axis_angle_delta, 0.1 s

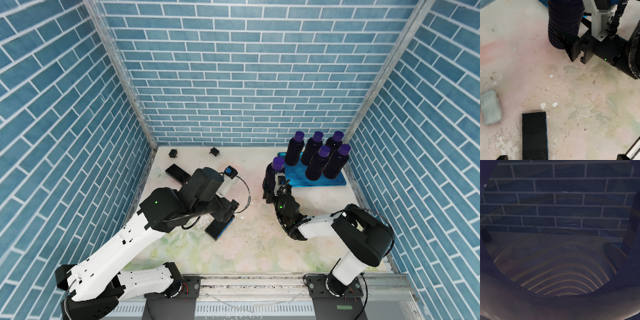R 376 -96 150, 98 12 -12, 12 -99 -1, 73. L 195 97 323, 51 -47 -72, -66 -75 2, 72. Camera -115 70 882, 65 -2 -76, -1 -100 2

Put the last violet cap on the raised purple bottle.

right position: 2.6 -3.7 -1.4; rotation: -0.13 0.29 -0.95 9.5; gripper: 3.5
left position: -0.3 0.9 0.3; rotation: 0.41 -0.63 0.66 1.4; gripper: 7.2
